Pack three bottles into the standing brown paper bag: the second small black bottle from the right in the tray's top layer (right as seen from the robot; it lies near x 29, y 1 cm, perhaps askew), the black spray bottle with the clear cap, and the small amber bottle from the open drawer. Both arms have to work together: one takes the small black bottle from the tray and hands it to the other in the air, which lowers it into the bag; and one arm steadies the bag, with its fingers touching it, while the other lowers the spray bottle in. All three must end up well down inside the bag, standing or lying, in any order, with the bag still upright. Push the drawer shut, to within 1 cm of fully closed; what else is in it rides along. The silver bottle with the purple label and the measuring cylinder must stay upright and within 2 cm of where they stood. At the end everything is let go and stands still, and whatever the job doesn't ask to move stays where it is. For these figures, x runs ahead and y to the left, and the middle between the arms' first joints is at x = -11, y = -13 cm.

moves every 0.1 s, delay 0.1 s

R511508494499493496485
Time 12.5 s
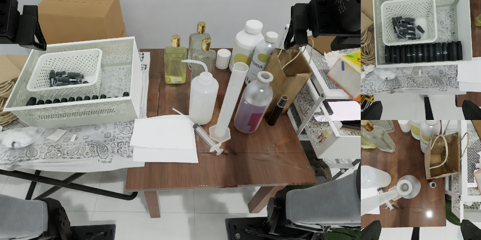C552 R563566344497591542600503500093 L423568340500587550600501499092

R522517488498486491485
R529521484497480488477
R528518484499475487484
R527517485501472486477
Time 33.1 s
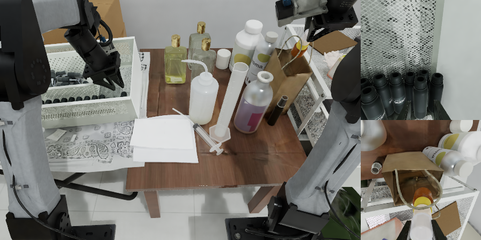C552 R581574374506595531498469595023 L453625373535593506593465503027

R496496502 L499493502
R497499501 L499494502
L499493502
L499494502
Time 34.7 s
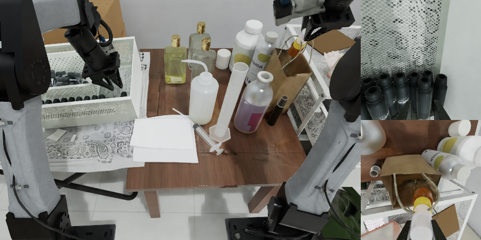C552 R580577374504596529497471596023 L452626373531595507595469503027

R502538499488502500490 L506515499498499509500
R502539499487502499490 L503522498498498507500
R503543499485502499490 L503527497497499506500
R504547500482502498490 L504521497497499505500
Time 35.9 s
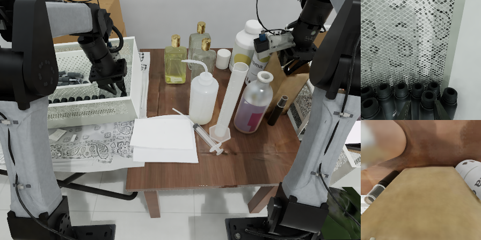C552 R579605376501600495498505600023 L453631374521597508598479503027

R504513496497500497490 L505507500
R504515496496500497490 L505506500
R505515495496501498490 L504506500
R505514495496501498490 L503504501
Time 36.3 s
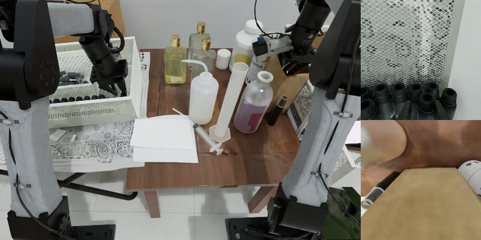C552 R579607376501600495498505600023 L453632374521598507598479503027

R504513495496501498490 L503504501
R505510495497501498490 L503503501
R505509496497501498490 L503503501
R505508496497500498490 L503503501
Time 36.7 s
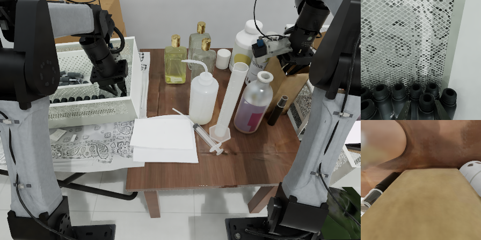C552 R579608376501600494498506600023 L453632374521598507598479503027

R505508496497500498490 L503503501
R505508496497500498490 L503503501
R505508496497501498490 L503503501
R505508496497501498490 L503504501
R505508496497500498490 L502502501
R505508496497500498490 L501500502
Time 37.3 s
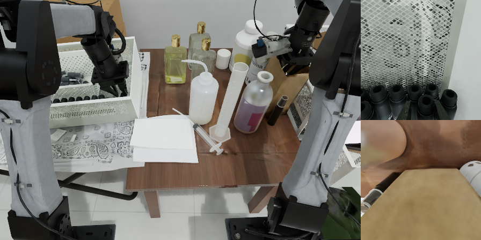C552 R579608376501600494498506600023 L454633374521598506598479504027

R505508496497500498490 L501498502
R505508496497501498490 L501498502
R505508496497500498490 L501498502
R504507496497500498490 L501498502
R504506496498500498490 L501498502
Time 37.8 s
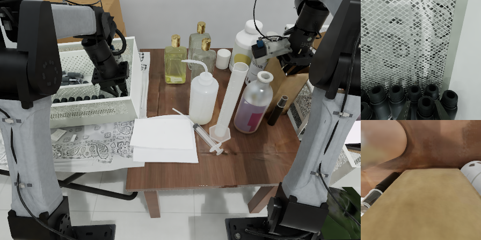C552 R579609376502600493498507600023 L454633374520598506598479504027

R504506497 L501498502
R504505497 L501498502
R504504497 L501498502
R504504497 L501498502
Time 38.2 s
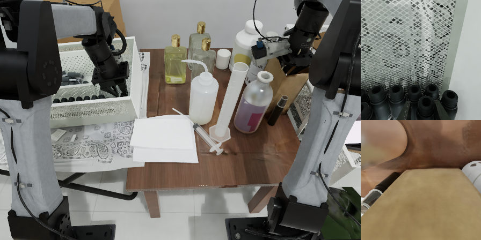C552 R579609375502600493498507600023 L454633374520598506598480504027

R504504497 L500498502
R503504497 L500498502
R503504497
R503503498
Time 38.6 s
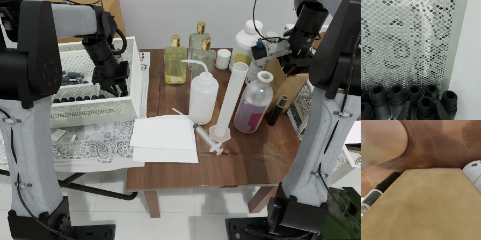C552 R579609375502600492498508600023 L454633374520598506598480504027

R503503498
R503503498
R503503498
R503502498
R502502498
R502501498
R502501499
R502501499
R502501499
R502501499
R502501499
R502501499
R502501499
hold
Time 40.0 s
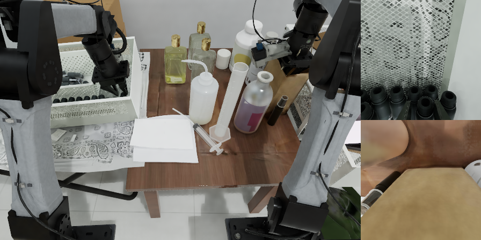C552 R580610375503600492498508600023 L454633375520598507598480504027

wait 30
L503501498
L505501497
L505504495
L504506493
L502506492
L501505490
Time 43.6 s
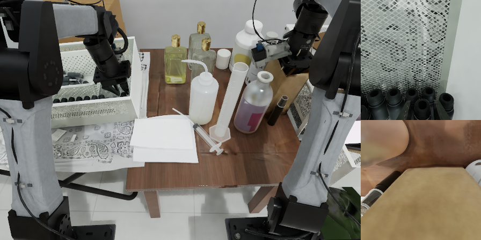C552 R580610375503600491498509600023 L455633375520598507598480503027

L502502493
L502501494
L502501494
L502501494
L502501494
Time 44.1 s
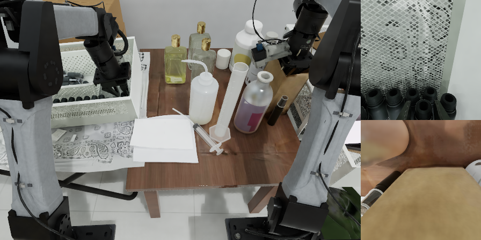C552 R580610375503600491498509600023 L455634374520598507598480503027

L501500495
L501498497
L500498497
L501498497
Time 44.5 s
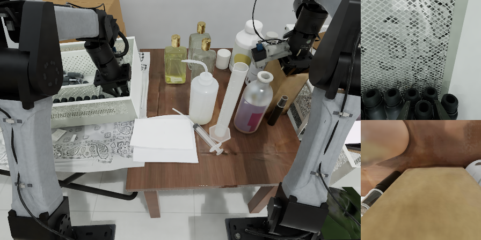C552 R580610375503600491498509600023 L455635374520598506598480504027

L500498497
L501498497
L500498497
L500498497
L500498497
L501498497
L500498497
L500498497
L501498497
L501498498
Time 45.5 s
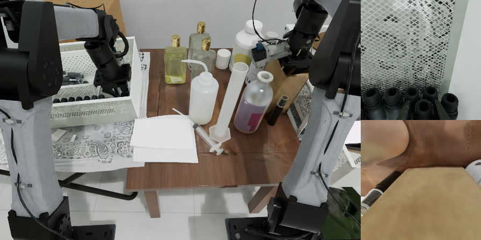C552 R580610375503600491498509600023 L455635373520598506598480504027

L501498498
L501498498
L501498498
L501498498
R500500500500500500514 L501498498501500500482
R500500500500500500510 L500498499501500500482
R500500500500500500505 L501499499500500500489
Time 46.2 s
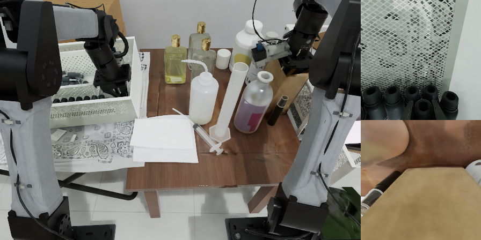C552 R580610375503600491498509600030 L455635373519598507598480504021

L501499500500500500489
L500499500500500500489
hold
hold
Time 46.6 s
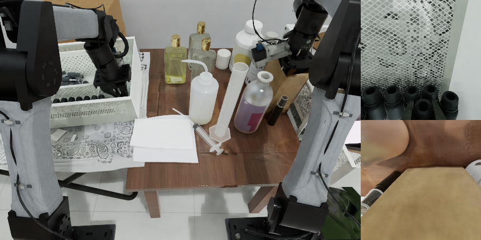C552 R580610375503600492498509600032 L455635373519598507598480504021

R500489500 L495486509502500500490
R500479500 L490473518503500500490
R500459502508500500500 L488457524504500500490
R501446506517500500500 L487451528505500500490
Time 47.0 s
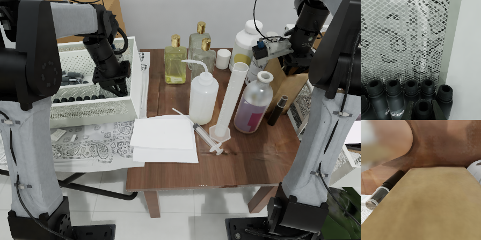C552 R580607374503600491498509600032 L455629374519598506598480504021

R498438500522500501500 L485448523508500498490
R496426496528500502500 L485446518510501497490
R493429488529500503506 L492440511511500494490
R490443481525499504506 L500429509515499492490
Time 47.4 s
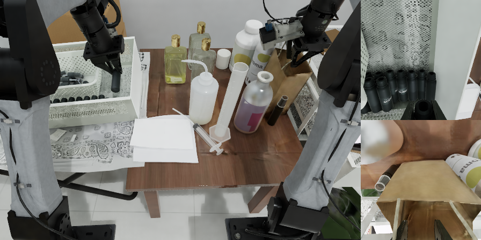C552 R579591374504599512498488599033 L453613378521597511598479503021

R488460480519499504508 L513434505514497489490
R489470482515499504505 L522440502512494487490
R489473484513499504500 L528450499509492486490
R492479488510499504500 L523465499506494489490
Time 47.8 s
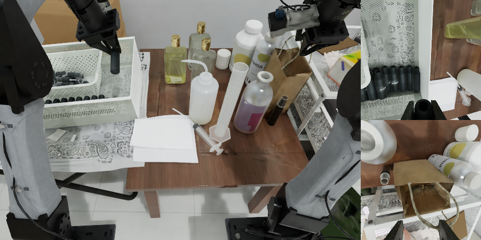C552 R577578369503595532497468595042 L457597379529593522595470503021

R491478488510500504500 L529469497504494488490
R490477487510500504500 L532470497503492487490
R488474485512500504500 L539467495503491485490
R490477488510500503500 L531471496503492487490
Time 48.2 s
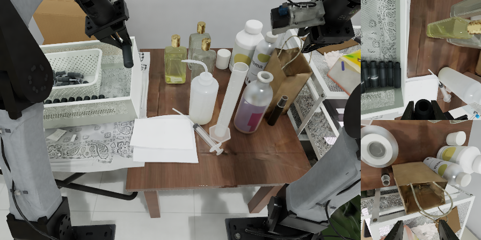C552 R574573365501591541497459591042 L467590377537590525591460509021

R489478486509500504500 L531474493501492486490
R487479486509500505500 L532478493499492486490
R485477485510500505500 L539479491497492484490
R487479488509501505500 L530482493497493487490
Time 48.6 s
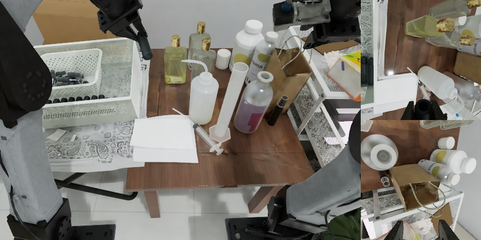C552 R572568361499587549497451587042 L479584375546584529585449514021

R486479487508501505500 L530481492496493486490
R484480486507500506500 L533480493496493485490
R482478484508500506500 L540478490495493483490
R484482487507500505500 L530481491496495487490
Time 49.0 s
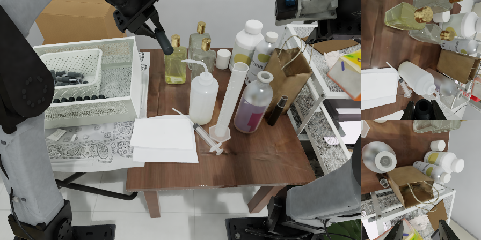C552 R570563357498583555499445583042 L490580372554579529577439521021

R482481486506499505500 L529482491494495487490
R480481485506499506500 L532482493494495485490
R478479483507499506500 L539481492493496483490
R477476480508499507500 L542483490490496483490
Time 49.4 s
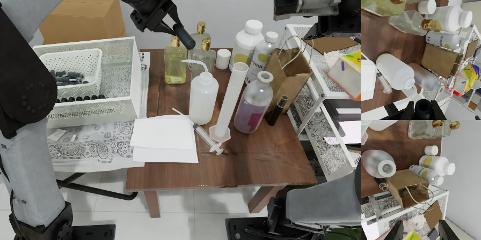C552 R566558354495579561500439580042 L502576370563572528567431527021

R477475478508500507500 L542484490488497482490
R479479480506500507500 L539486492488497484490
R485486486504500506500 L539491494486498484490
R491491491502500505500 L542496496484499484490
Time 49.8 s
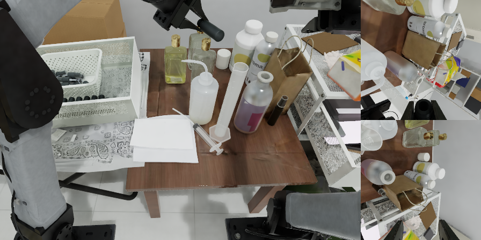C552 R560552349492574567501433574042 L516570366574563525554423534021

R493494495501500504500 L537501498484500486490
R493495496501500503500 L539506499482501486490
R494495496501500503500 L542505499481502486490
R495495495 L535505499483502488490
